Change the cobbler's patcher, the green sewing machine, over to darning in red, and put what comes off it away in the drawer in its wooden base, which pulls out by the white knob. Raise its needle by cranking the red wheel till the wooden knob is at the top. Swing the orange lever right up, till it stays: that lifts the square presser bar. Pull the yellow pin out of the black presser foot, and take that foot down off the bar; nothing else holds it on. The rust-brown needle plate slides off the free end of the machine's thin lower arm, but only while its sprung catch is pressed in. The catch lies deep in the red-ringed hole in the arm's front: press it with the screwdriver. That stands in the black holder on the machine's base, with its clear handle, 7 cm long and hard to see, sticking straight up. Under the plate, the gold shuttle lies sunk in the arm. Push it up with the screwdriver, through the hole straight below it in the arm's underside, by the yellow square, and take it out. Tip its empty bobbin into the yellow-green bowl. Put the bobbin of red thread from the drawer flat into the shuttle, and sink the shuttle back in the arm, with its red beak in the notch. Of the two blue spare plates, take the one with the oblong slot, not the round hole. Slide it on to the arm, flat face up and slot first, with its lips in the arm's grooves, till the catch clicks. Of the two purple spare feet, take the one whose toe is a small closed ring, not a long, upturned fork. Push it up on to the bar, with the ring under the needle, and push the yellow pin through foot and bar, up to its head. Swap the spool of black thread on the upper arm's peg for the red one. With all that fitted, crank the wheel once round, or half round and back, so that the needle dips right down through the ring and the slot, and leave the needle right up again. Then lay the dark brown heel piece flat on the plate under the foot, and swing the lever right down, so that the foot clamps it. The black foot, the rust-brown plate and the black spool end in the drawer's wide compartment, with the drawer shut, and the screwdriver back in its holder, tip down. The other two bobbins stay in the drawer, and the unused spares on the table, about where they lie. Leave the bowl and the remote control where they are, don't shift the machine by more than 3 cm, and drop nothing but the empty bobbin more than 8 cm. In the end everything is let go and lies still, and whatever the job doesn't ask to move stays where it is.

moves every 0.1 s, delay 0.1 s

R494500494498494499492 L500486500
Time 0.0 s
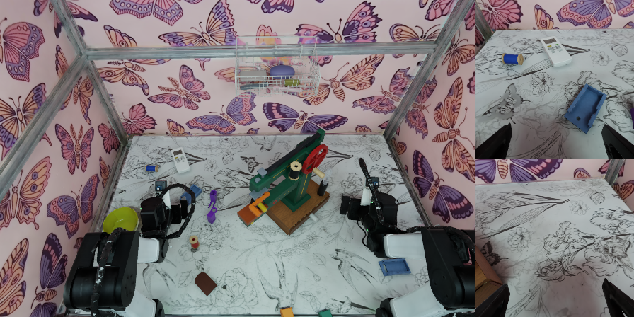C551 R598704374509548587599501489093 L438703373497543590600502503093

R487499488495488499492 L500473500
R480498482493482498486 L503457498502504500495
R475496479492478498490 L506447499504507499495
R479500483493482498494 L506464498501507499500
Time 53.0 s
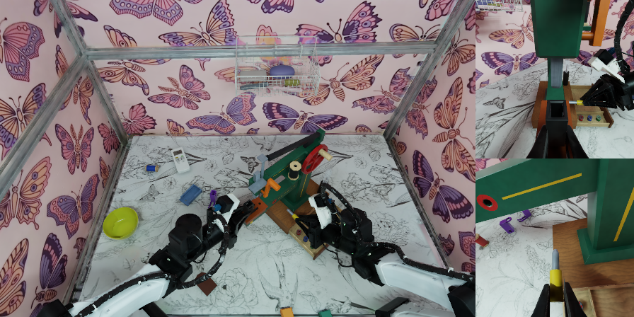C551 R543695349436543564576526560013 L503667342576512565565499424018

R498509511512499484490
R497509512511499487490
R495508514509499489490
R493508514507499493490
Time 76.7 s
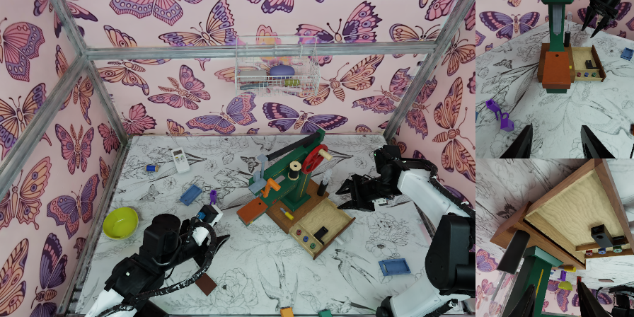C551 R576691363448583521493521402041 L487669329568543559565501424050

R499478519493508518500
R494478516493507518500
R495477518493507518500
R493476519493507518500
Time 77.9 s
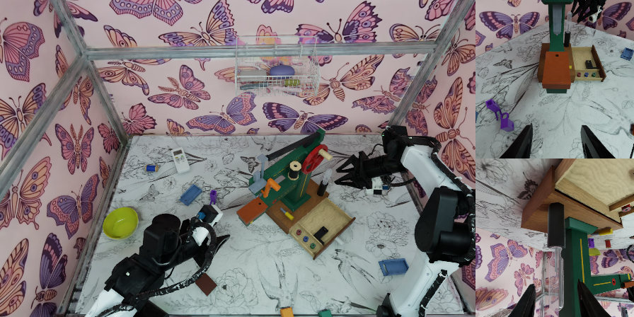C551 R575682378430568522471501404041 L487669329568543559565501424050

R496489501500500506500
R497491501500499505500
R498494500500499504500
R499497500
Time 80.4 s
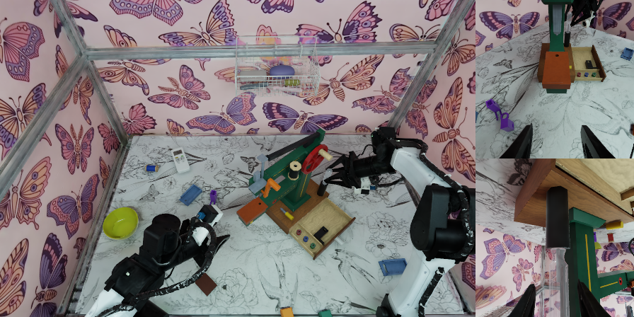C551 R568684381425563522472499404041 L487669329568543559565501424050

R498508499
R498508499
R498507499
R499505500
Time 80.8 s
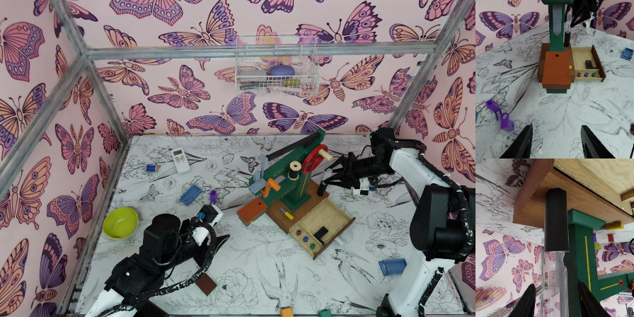C551 R567685380425563521472499404041 L487669329568543559565501424050

R501502500
hold
hold
hold
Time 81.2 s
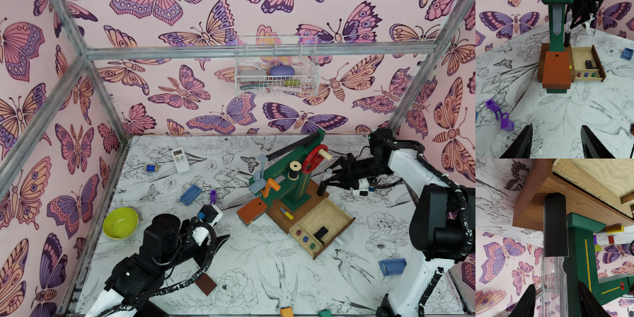C551 R567686380426564521471498404041 L487669329568543559565501424050

hold
R500499500500500500467
R500499500500500500467
R500499500500500500483
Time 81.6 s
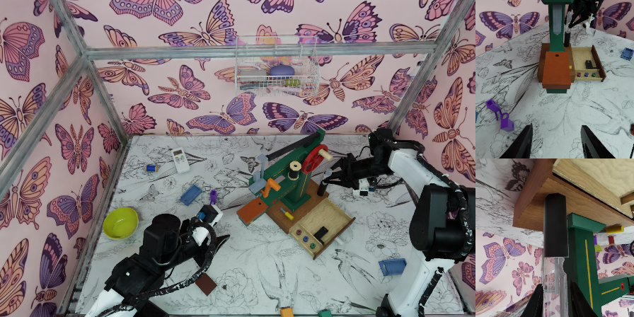C551 R567686380427565521471498404022 L487669329568543559565501424050

R500499500500500500491
R500499500500500500491
R500499500500500500491
R501485500 L510503507499501500507
R501472499 L520506514499501500507
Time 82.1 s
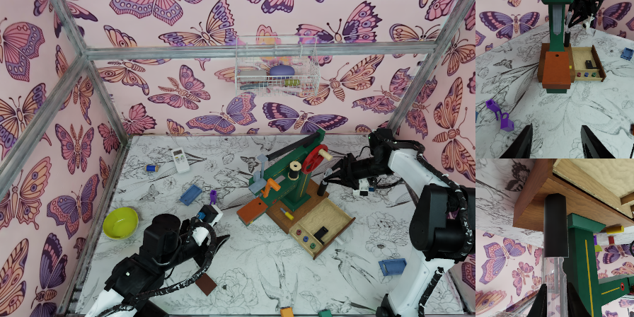C551 R567686380427565521471498404018 L487669329568543559565501424050

R501459499 L527506520500501500507
R501452499502500501490 L529501523
R501450496502499501490 L523493523505499497500
R500448495503499501490 L520487521507498495500
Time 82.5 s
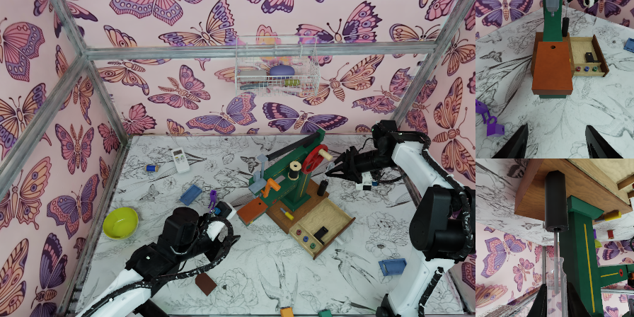C551 R567677381427565520471497404018 L493677333567551554564499423059

R500449489508496501490 L514482515507498495500
R501454483512494501490 L510483510506499495500
R503464474518490501490 L505484507505499496500
R504469470523488502490 L504487505504499496500
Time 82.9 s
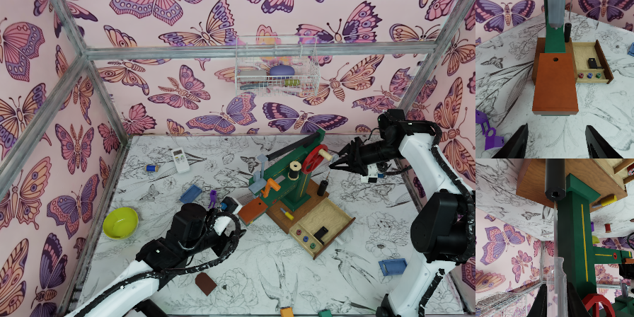C551 R568666379427565522473502404018 L497676337567548556564500423059

R502477467524487502490 L504489504503499497500
R499482471525486503490 L503490503503499497500
R497484478525487503490 L503492502502499498500
R496485482524488503490 L502495501
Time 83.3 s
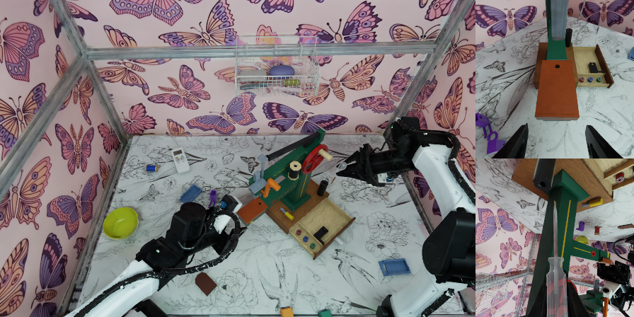C551 R569663370425561524482516403018 L497674338567546558565501424059

R494486481525487502490 L502497500
R492487478527486502490 L501499500
R489489474529485502490 L500500500
R487491471530484502490
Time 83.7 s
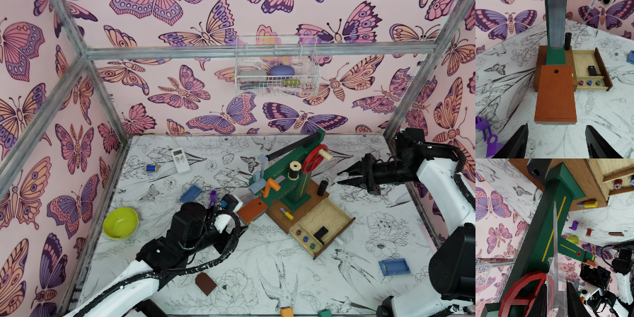C551 R568664362422556526493534406018 L498673338568545558565501424059

R487491473530484502490
R486492475530484502490
R487492480527485502490
R488493483525486502490
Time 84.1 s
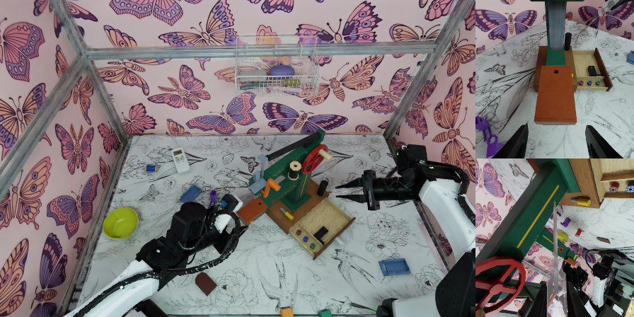C551 R565665352418551527505553415018 L498673338568544558565501424059

R486495482525486502490
R483498478526484502490
R480500474528483502490
R480500474530482502490
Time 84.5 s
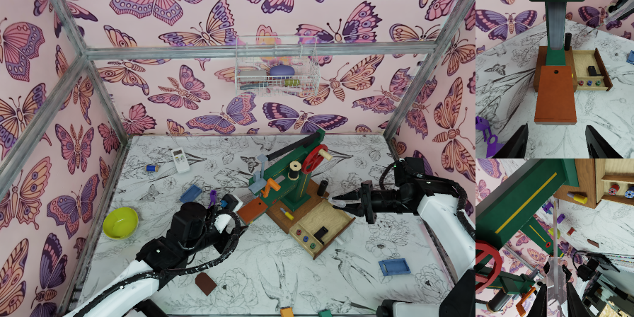C551 R562669345416548525515566426018 L498673338568544558565501424059

R480501476531481503490
R480500478531481503490
R480501479532480503490
R480501480532480503490
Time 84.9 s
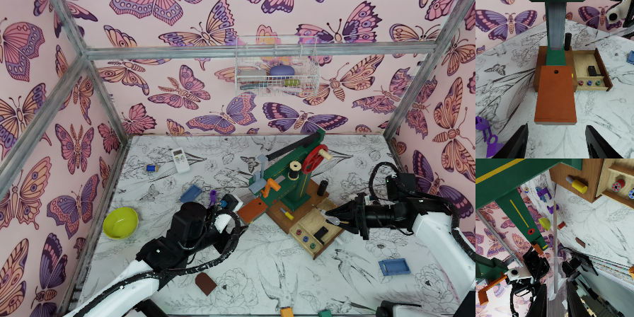C551 R557673337412543521526579445018 L498673338568544558565501424059

R481499482531481503490
R482499484530482503490
R485497488528484504490
R487496491525486504490
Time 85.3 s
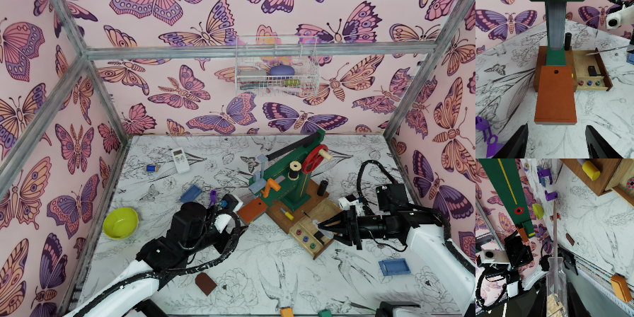C551 R552677331410540515534588468018 L498673338568544558565501424059

R487495493525486504490
R486495493526486504490
R485495494527485504490
R485495495529484504490
